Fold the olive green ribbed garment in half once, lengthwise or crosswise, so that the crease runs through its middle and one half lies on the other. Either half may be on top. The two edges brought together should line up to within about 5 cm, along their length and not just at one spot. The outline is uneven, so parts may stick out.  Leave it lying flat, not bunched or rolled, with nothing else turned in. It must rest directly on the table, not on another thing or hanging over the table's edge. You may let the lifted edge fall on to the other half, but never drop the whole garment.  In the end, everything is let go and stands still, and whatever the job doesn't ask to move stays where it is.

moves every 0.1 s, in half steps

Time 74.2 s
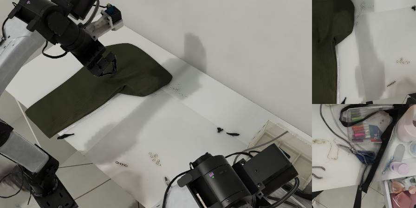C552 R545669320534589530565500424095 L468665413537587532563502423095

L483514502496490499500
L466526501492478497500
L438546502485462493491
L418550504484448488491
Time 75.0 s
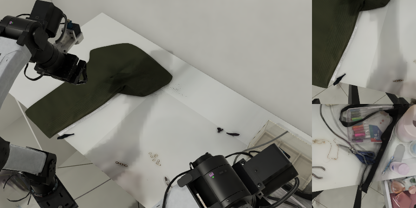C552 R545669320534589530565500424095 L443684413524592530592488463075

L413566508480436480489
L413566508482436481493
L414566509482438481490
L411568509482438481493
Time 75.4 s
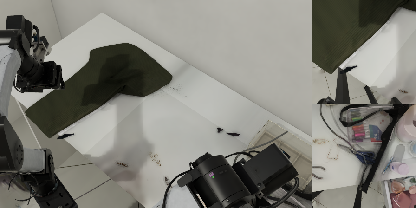C552 R545669320534589530565500424095 L426696414520594527598479502062

L410570511481438482489
L410574511480436484493
L410574511480436484490
L407574511481436485493
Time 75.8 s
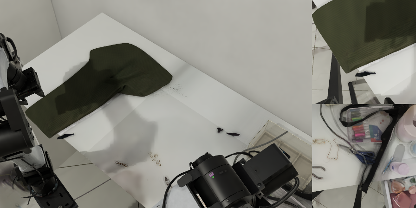C552 R545669320534589530565500424095 L410709415517596520589476539049

L415568512483440486491
L423560511486446489494
L441546507489458491495
L453536504491466493500
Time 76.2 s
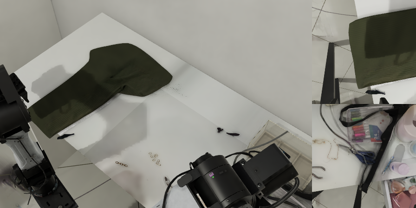C552 R545669320534589530565500424095 L398719416518597517574476563041

L474520500494478495500
L487510497495486496500
L495502496498492499500
L499500494498494499500
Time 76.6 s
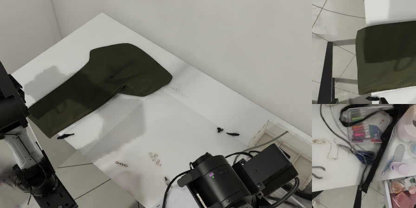C552 R545669320534589530565500424095 L396720417517597517570476567041

L501500493
L499500492
L502500491
L501500493
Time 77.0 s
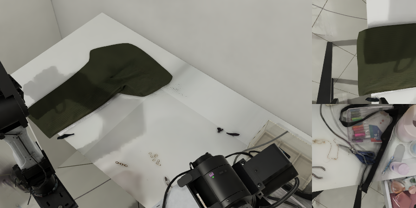C552 R545669320534589530565500424095 L395720417517597518569476568041

L502500494
L504500495
L504500495
hold
hold
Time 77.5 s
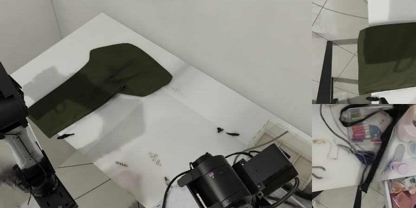C552 R545669320534589530565500424095 L395721416518597517568476569041

hold
hold
hold
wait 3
L516518502495500503495
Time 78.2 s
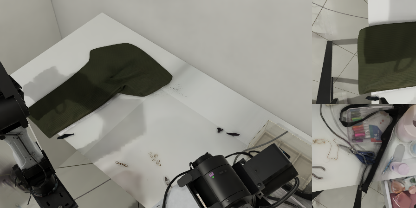C552 R545669320534589530565500424095 L395720416517597517568476569041

L532534502491500508495
L545562505487500513493
L545580510486496517495
L522584515490494520500
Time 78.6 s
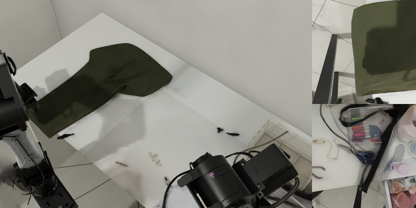C552 R545669320534589530565500424095 L405730414514599507571485569032

L501582521492492519500
L485570522498492516500
L484556520500494513500
L488538519503496510500
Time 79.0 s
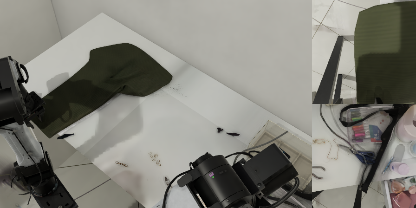C552 R545669320534589530565500424095 L405740415508600504570491571032

L491526518502498507500
L496518515502500504467
L497514510500500503467
L499512507499500502488
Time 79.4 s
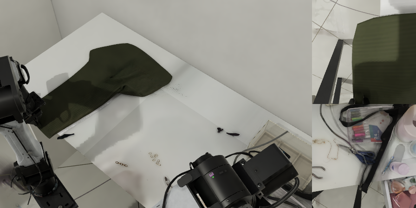C552 R545669320534589530565500424095 L404742416506600505569492572009

L501512506499500502491
L500512503497500500491
L500510503497502500491
L500508503
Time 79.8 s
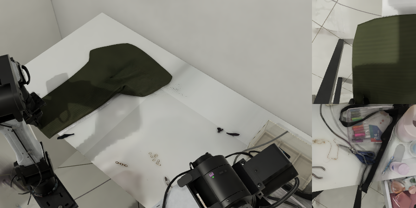C552 R545669320534589530565500424095 L404743416506600504569492572009

L500504503
L500486503
L500468503
L500436503504502501491
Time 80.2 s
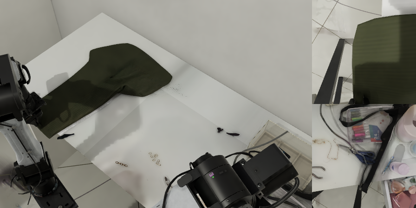C552 R545669320534589530565500424095 L404742416506600503569493572009

L499408502509502502491
L505388507513502503491
L513382510513504503491
L523402516509504502491
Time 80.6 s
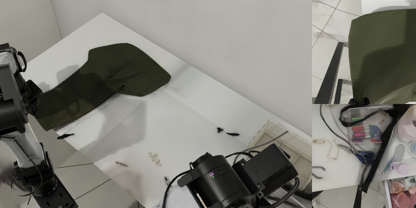C552 R545669320534589530565500424095 L405727418504599510571490569009

L532422518
L525452507
L513470500
L503482492
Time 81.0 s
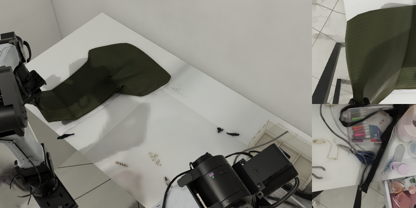C552 R545669320534589530565500424095 L408721421504599510572490569009

L501484496
L501484498
L500484500
L500484500
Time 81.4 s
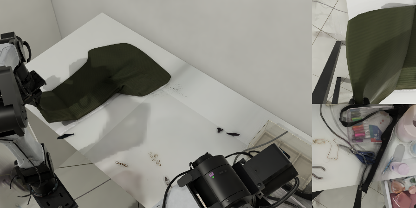C552 R545669320534589530565500424095 L408721420504599509571491570009

L499486502
L499490502
L500494503
L499498504
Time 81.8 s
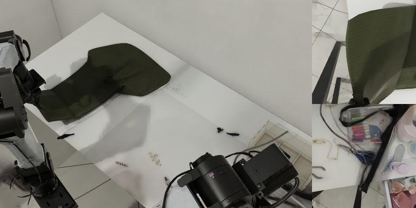C552 R545669320534589530565500424095 L408719420504599510571490569009

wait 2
L515480507501498496492
L530462511501496493492
L549428528503498490492
L562408538506498487492
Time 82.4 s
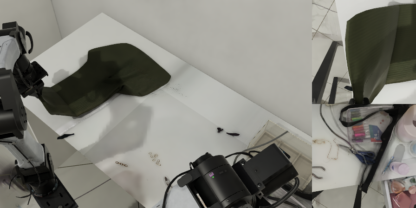C552 R545669320534589530565500424095 L413711424506599514572486568009

L573390550508498483491
L578388556508498481492
L585396564507498478491
L588402569507496478491
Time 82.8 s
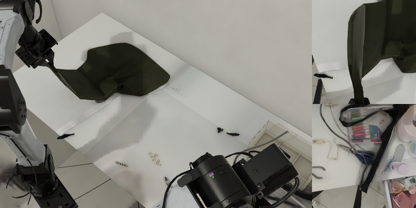C552 R545669320534589530565500424095 L426689435515596524572472564009

L594408584511496476491
L596412598516496477491
L609444611517498478491
L618474618517500478491
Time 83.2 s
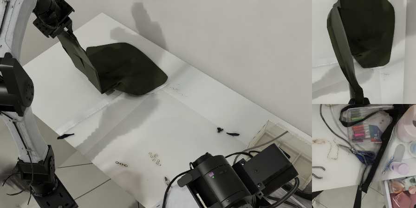C552 R545669320534589530565500424095 L441674451525590535569458559009

L624514623517502478491
L625536629520504478491
L620564625520504478491
L620582622520506478491
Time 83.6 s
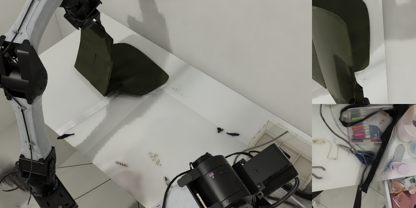C552 R545669320534589530565500424095 L459680466532586539567450554009

L616602614519508479491
L616616612516508480491
L614622608515510481491
L611624605513510480491
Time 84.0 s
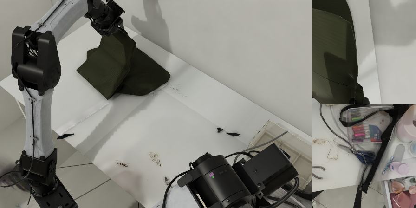C552 R545669320534589530565500424095 L473696478538583540566445551009

L596626591512510481491
L585626580509510482492
L570610563508508483492
L562598551507508485492
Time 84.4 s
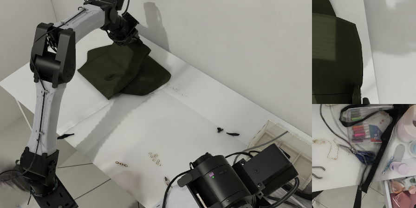C552 R545669320534589530565500424095 L485718490545580540564440548009

L546580536503506490492
L535570527501506493492
L525548517502504494517
L521530512502504494517
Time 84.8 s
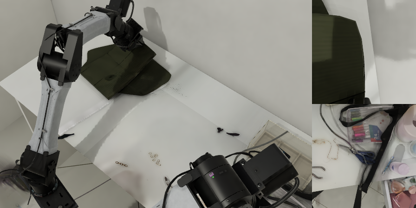C552 R545669320534589530565500424095 L488726493547579539563439547017

L519520508504504495514
L516522505
L515524504
L513524503
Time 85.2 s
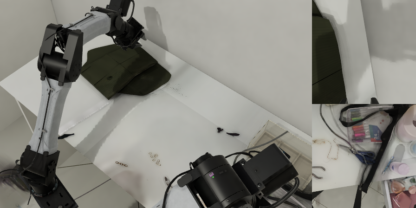C552 R545669320534589530565500424095 L489725494548578540563437546024

L510526500
L507524498
L502518497
L498512496
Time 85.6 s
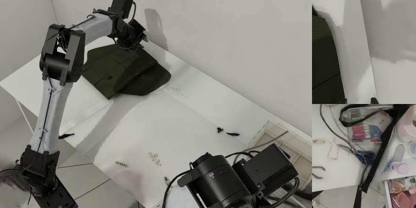C552 R545669320534589530565500424095 L491727494549577540563436545024

L498508496
L498506496
hold
L486476489499500502512
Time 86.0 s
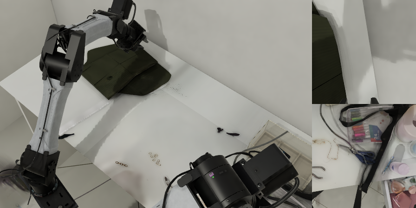C552 R545669320534589530565500424095 L491728494549577540563437545027

L475450480499500502512
L457416454499500502516
L445376431503502500511
L437344405508500496514
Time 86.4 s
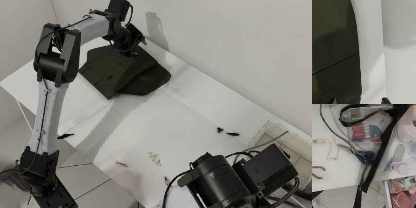C552 R545669320534589530565500424095 L488727487548581535565441548046

L437334392511500496509
L448362372510500497509
L459394361506500499505
L470432367
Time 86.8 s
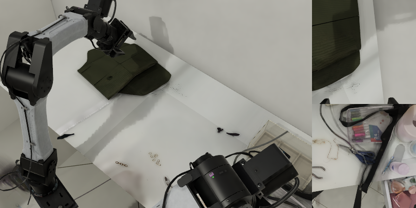C552 R545669320534589530565500424095 L479704465550577539563437545058

L478452379
L487466426
L488476463
L488480493503494502500
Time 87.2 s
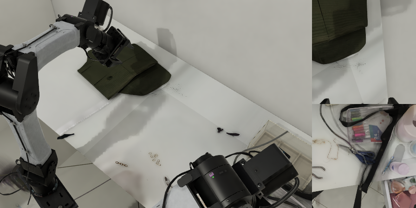C552 R545669320534589530565500424095 L478701454551577537563437544058

L488484496503494502500
L490484497
L490484497
L491482495
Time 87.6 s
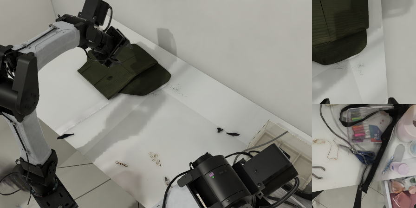C552 R545669320534589530565500424095 L478701454550578538563437545058

L494484495
L495490496
hold
hold
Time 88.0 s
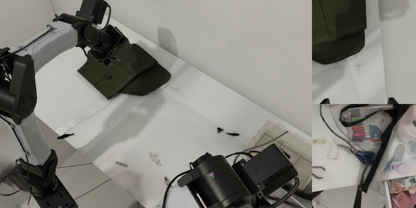C552 R545669320534589530565500424095 L477698453549577540563436545058

hold
hold
hold
hold
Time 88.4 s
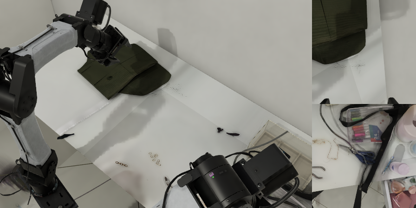C552 R545669320534589530565500424095 L477699453549577540563437545058

hold
hold
hold
hold
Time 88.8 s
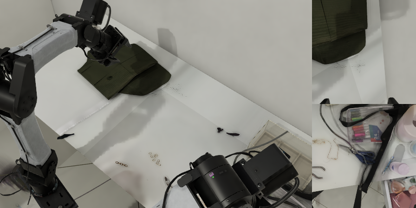C552 R545669320534589530565500424095 L477699453549577540563437545058

hold
hold
hold
hold
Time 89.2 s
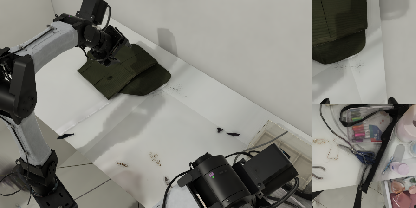C552 R545669320534589530565500424095 L477699453549577540563437545058

done
